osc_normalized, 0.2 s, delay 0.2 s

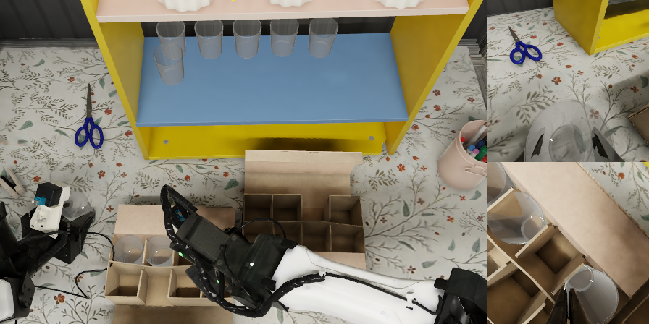R 224 47 79, 34 32 -88, 71 -71 2, 4. L 329 299 31, 79 -37 -48, -42 -91 1, 45. Camera 2 -8 869, 46 0 -89, -1 -100 0

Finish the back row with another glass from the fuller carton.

[-0.004, -0.005, 0.161, -0.015, 0.006, -0.005, 1.00, 0.005, 0.025, 0.300, 0.015, 0.036, 0.149, 0.15]
